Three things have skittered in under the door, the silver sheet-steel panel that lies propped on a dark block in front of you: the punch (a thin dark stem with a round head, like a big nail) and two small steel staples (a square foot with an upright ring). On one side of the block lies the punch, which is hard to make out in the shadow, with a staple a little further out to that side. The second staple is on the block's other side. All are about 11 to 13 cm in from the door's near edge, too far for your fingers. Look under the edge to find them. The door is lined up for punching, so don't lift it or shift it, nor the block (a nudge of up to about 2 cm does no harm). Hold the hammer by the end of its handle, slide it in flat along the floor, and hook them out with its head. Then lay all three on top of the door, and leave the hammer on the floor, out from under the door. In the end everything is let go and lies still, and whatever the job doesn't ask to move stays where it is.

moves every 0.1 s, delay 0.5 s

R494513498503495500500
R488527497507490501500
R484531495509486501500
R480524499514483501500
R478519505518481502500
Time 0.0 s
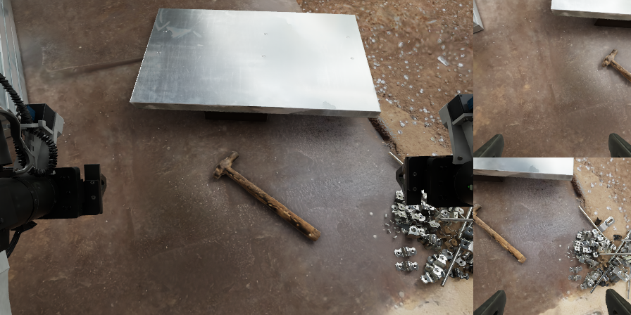C563 R571625304500587549600499502094 L432624301500587549600499502094

R479519506518481502500
R478521506518481503500
R477521507519480503500
R479519506518481503500
R479519506518481504500
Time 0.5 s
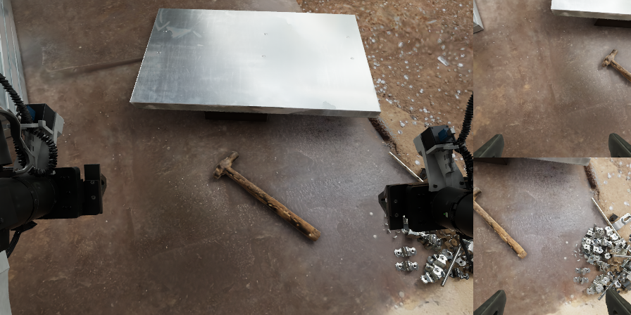C563 R566643299491585551599500516094 L432624301500587549600499502094

R478519506518480505500
R478518505517481505500
R477519504517480505500
R476519504519480506500
R478518503518481506500
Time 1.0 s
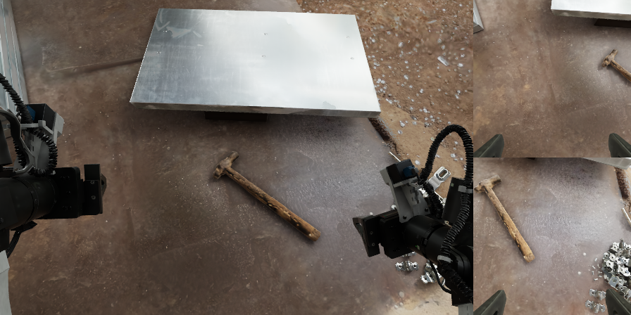C563 R559658297477578558594502535094 L432624301500587549600499502094

R477518502518480507500
R477515504518480507500
R478515503517481507500
R483507504514485505500
R486503504514487505500
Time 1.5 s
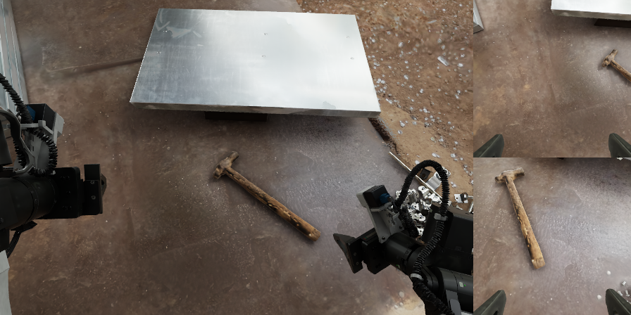C563 R552672295462571559586505550094 L432624301500587549600499502094

R487501505513488505500
R487506502511488505500
R487505500509489505500
R489501500509491504500
R490499501509492504500
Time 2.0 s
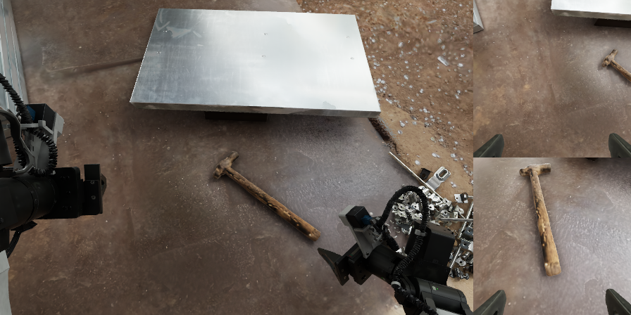C563 R546682294447561559576504564094 L432624301500587549600499502094

R491500500508492504500
R491501499506492505500
R491501498506493505500
R492499498506494504500
R493497498505495504500
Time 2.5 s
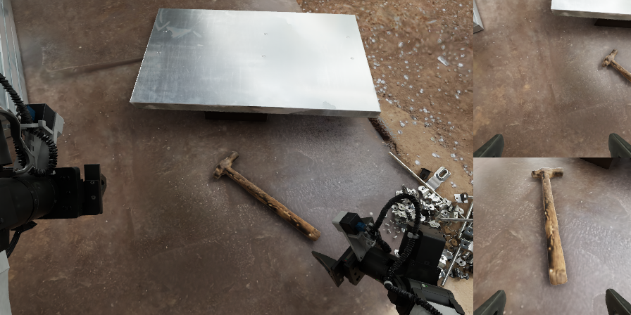C563 R543686294441556558571502571094 L432624301500587549600499502094

R494495499505495503500
R494495499504496503500
R495495498503496503500
R495495497502496504500
R495497497502497503500
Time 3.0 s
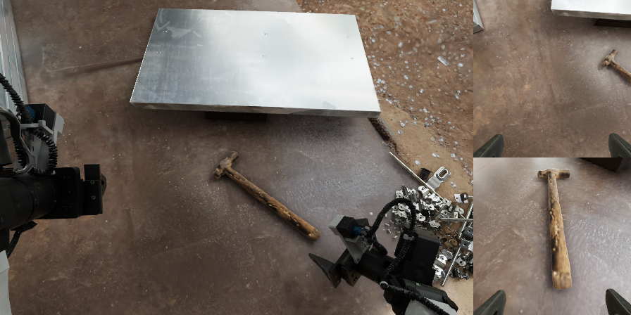C563 R542689294437554556568502574094 L432624301500587549600499502094

R497498498501498502500
R498499498
hold
hold
hold
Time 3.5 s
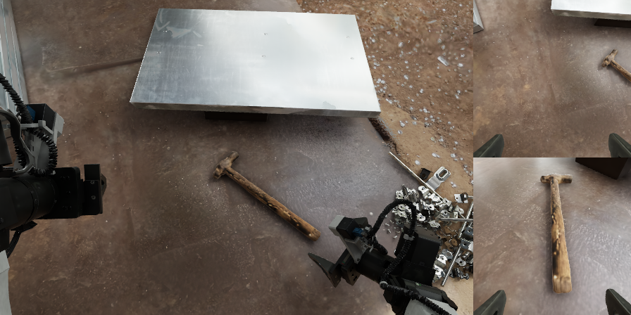C563 R541688294435551556566501576094 L432624301500587549600499502094

hold
R494509510501500502486
R488519520502500503486
R489517520502500503492
R489516527505502503487
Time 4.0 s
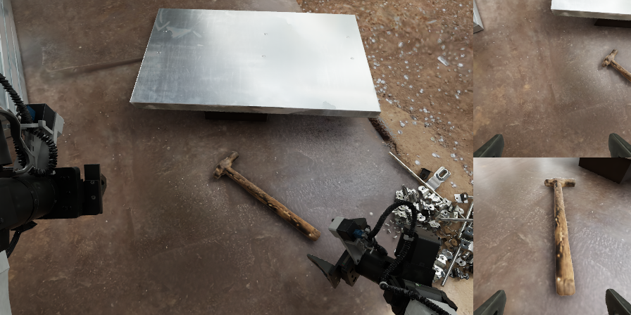C563 R541687294433550556564501576094 L432624301500587549600499502094

R492509536511503501487
R493515532509503501485
R497515526508504500491
R502502522510505499495
R503499516506505498500
R503499510502505498500
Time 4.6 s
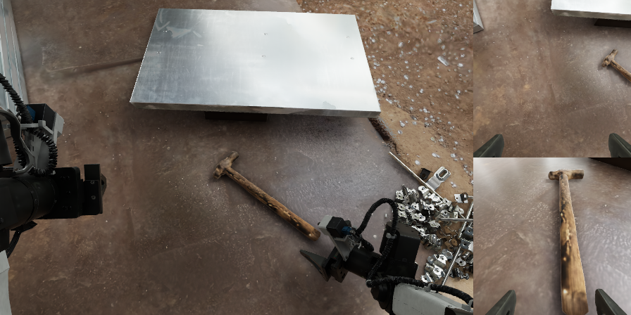C563 R535698297429547551561507579068 L432624301500587549600499502094

R502500507501504499500
R502501505500504499460
R502501505500504499460
R501502503499503499460
R501503502499502499473
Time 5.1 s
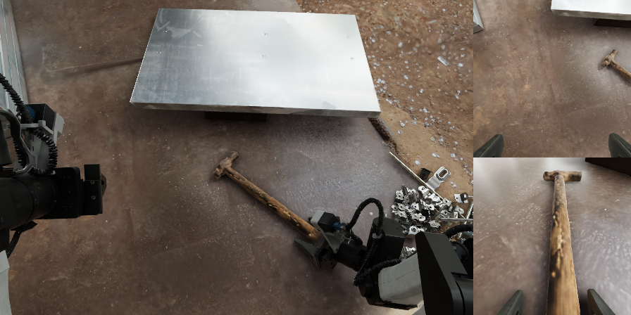C563 R534701302428543555562502579060 L432624301500587549600499502094

R501502502499502499474
R502502502499502499474
R499497504498502498490
R497491505497501497490
R494486507496501496490
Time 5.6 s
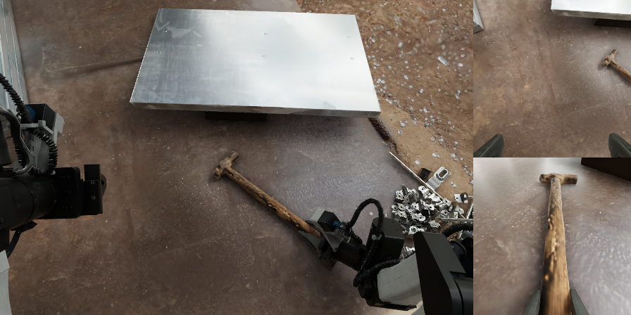C563 R534701303430543557563501578026 L432625301500587549600499502094

R494482509495500496490
R496480511495500496490
R498478511495501496490
R507478510496502496490
R515478511496504496490
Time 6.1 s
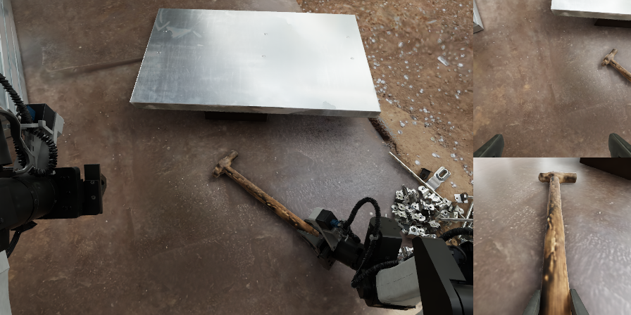C563 R533699304432546557564500577026 L432625301500587549600499502094

R525477511496506495490
R536477513497509494490
R546478510498513494490
R550480506499516495490
R536482503501511496490
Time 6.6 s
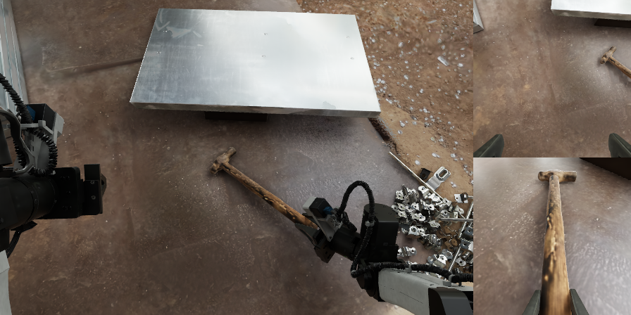C563 R532694306435554554565503576026 L432625301500587549600499502094

R534484501502512497490
R537484500504513497490
R543485501505517497490
R546486501505520497490
R539488504506521498490
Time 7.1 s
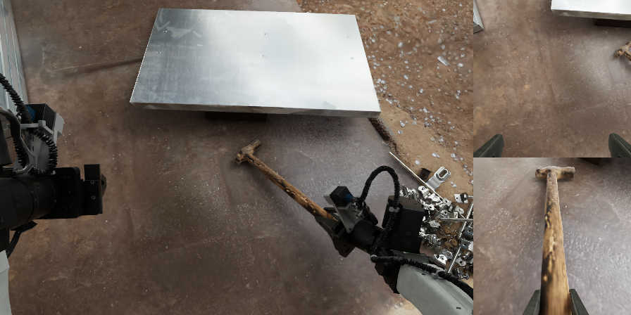C563 R546691308447561559577505564026 L432625301500587549600499502094

R534488508506522498490
R532487516507525498490
R534486522508528497490
R537484530508532495490
R539483535509534494490
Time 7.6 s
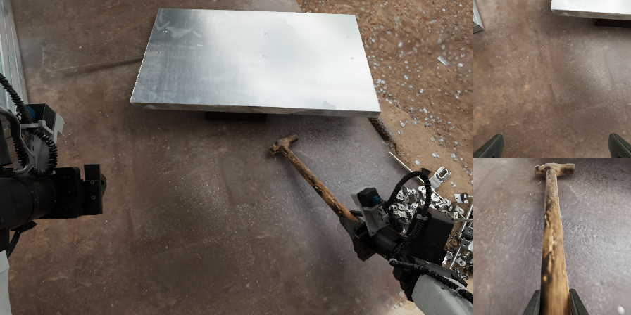C563 R559690306461564567588505547026 L432625301500587549600499502094

R537484535510532494490
R536485534511529495490
R534485527513523495490
R531486522514518495490
R526485518515514495490
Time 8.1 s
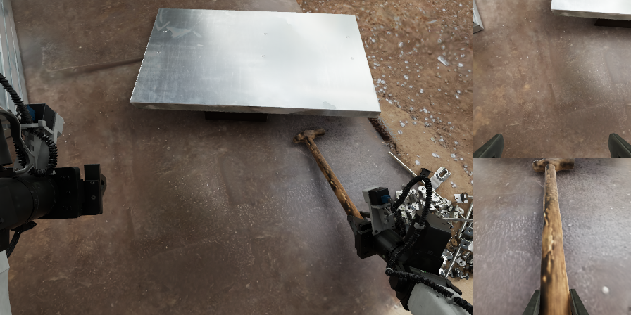C563 R564693310480565573598506521026 L432625301500587549600499502094

R521485516515510495490
R519485515515508494490
R518484515515507494490
R518484515515507495490
R517484515515507495490
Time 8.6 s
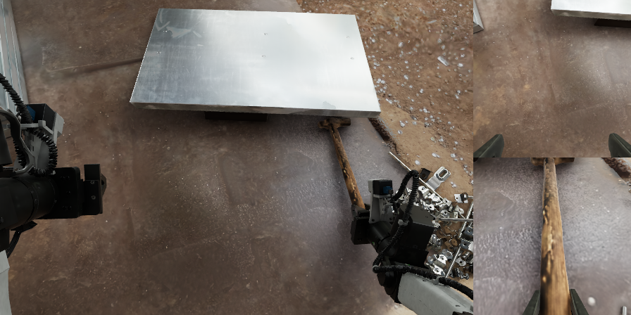C563 R568696314493564577600505505026 L432625301500587549600499502094

R517484515515506495490
R516483514515506495490
R516481514514506495490
R515478513513505496490
R515478513511505496490
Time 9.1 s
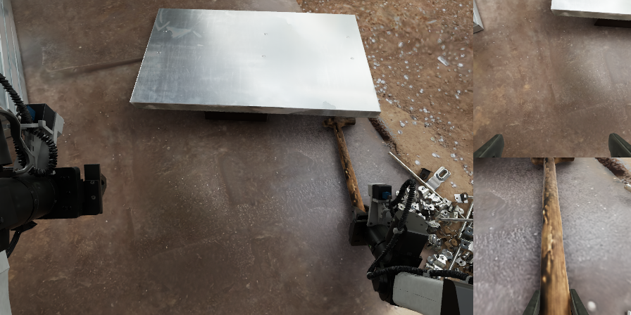C563 R569700315495560580600504503026 L432625301500587549600499502094

R515478512510505496490
R515478512510505496490
R515478512510505496490
R514478512510504496490
R512479511510504496490
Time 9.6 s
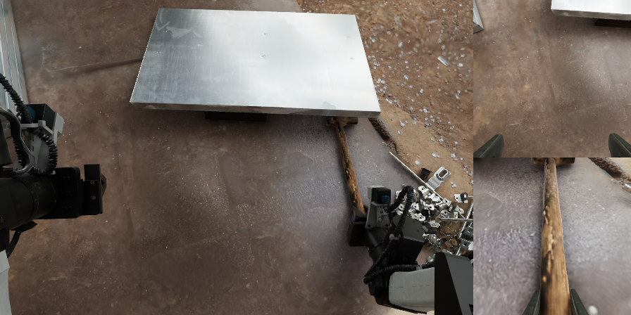C563 R569701316496556582600504502026 L432625301500587549600499502094

R507481511509502497490
R502483510508500498490
R499485508507498498490
R497489506505497499490
R497492505503497499490
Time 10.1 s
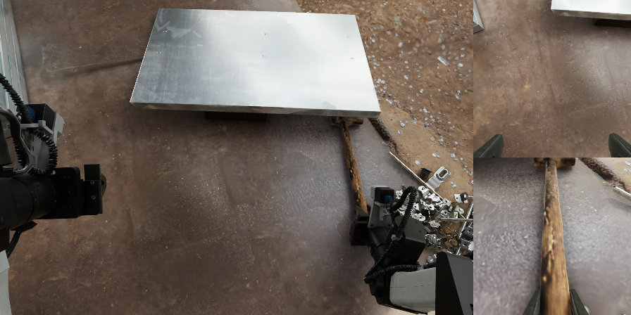C563 R572700316501555584600502498026 L432625301500587549600499502094

R496494504502497500490
R496496503501497500490
R497498502
R497499502
R497500501
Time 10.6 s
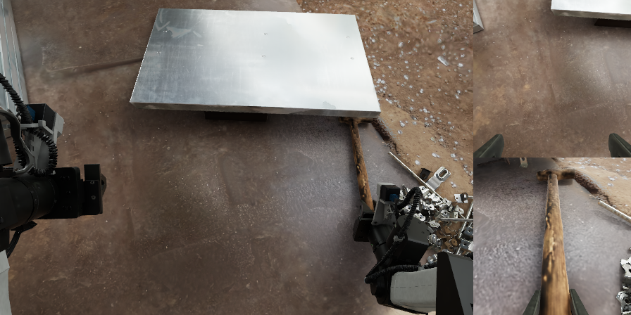C563 R574697318504550586600500495026 L432625301500587549600499502094

R497500501
R497500501
R497501501
R497501500
R497502499
R497502499
R497503499
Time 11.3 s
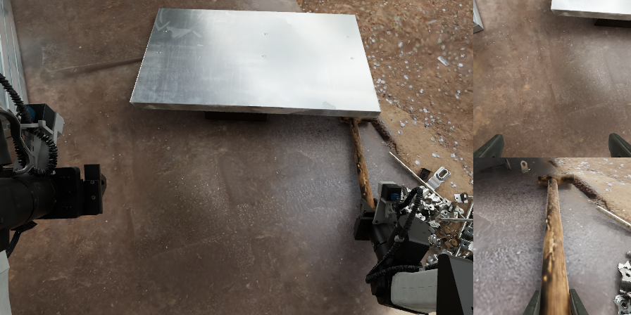C563 R574696318504549587600500496026 L432625301500587549600499502094

R497503499
R497503498
R497503498
R498499505497499501490
R499496512495499502490
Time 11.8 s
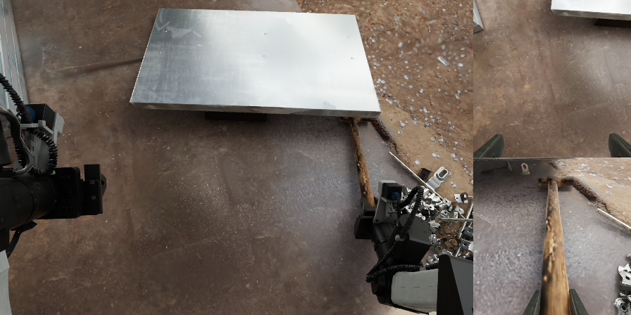C563 R574695319503548588600500496026 L432625301500587549600499502094

R501492521493500503490
R503491524492501504490
R503498530493502504490
R502506533494502505490
R501513524495503504490
R502519526495504505490
R502523526495504506490
R502523524495505506490
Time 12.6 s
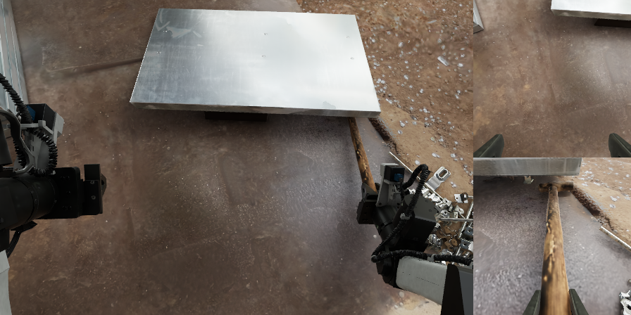C563 R575689329500550586600502499026 L432625301500587549600499502094

R502522522495505505490
R502521517495505505490
R502522517495505505490
R503522514495505504490
R503522511495505504490
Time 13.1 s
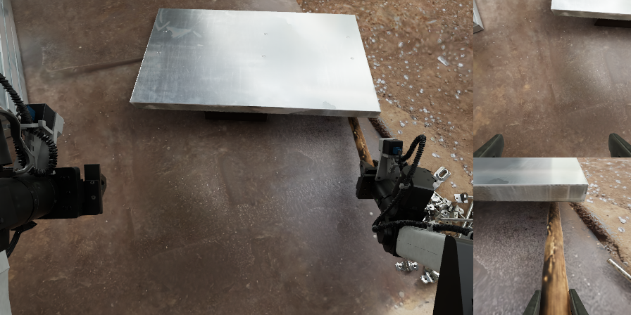C563 R575689343497549587600503501026 L432625301500587549600499502094

R502522506495505504490
R502521502495506504490
R502521498494505503490
R503521499494500502490
R503521500494494500490
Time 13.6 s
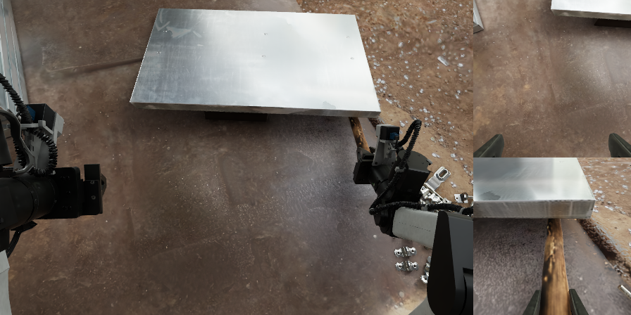C563 R575689351496548588600506502026 L432625301500587549600499502094

R503521501494489500490
R500522501494484499490
R496522502494482498490
R492523502494480498490
R489524500494483499490
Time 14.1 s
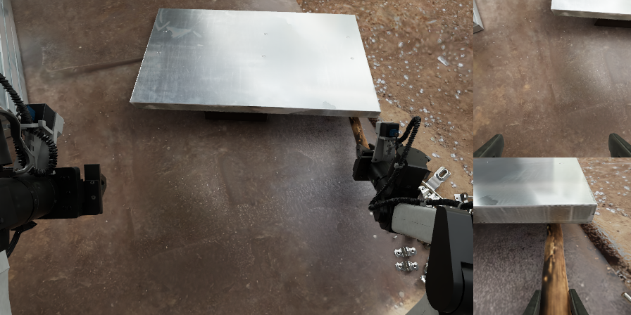C563 R576689353494548588600506504026 L432625301500587549600499502094

R487525496494487501490
R486525493493491503490
R487525492493494504490
R488526492492495504490
R488526492492496505490
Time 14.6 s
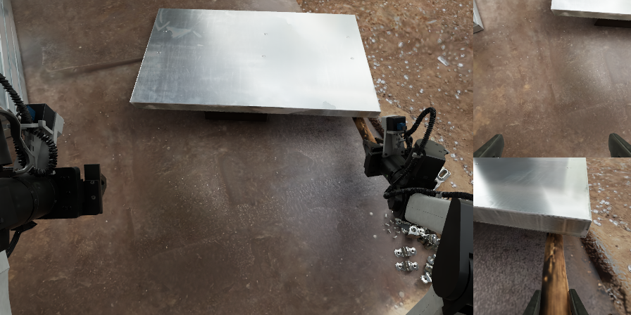C563 R579688356484547587598500518026 L432625301500587549600499502094

R488526492492496504490
R489524491492497504490
R490522491492498504490
R491520490492498504490
R491519491492498503490
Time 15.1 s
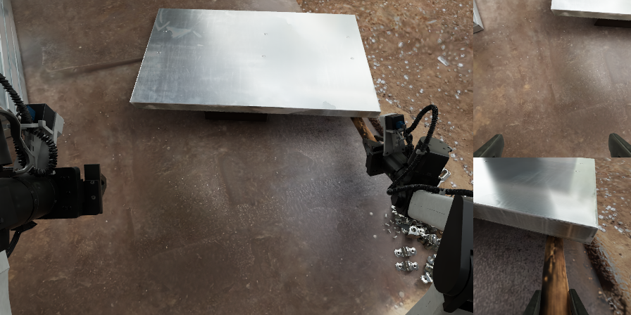C563 R579688356480547586597499523026 L432625301500587549600499502094

R491518491492498503490
R492516491493498503490
R492515492493498503490
R492514492494499503490
R493513492494499503490
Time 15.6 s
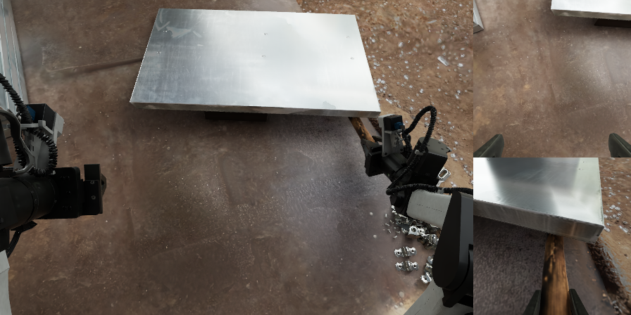C563 R578690357479547586597500524026 L432625301500587549600499502094

R493511492495499502490
R494510493495499502490
R495507494496499501490
R497505496
R499502497
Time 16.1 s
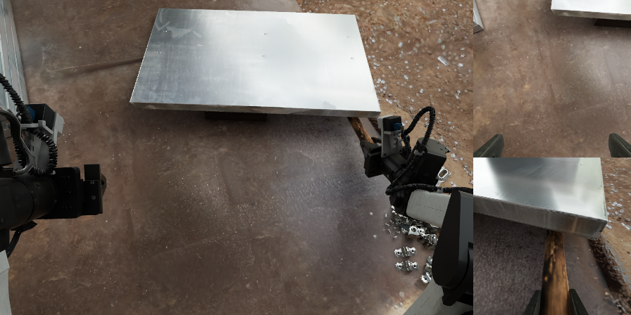C563 R578691356478548585597501524026 L432625301500587549600499502094

R502500499
R503498500
R504497502502501498490
R505496502503501498490
R505496503503501498490
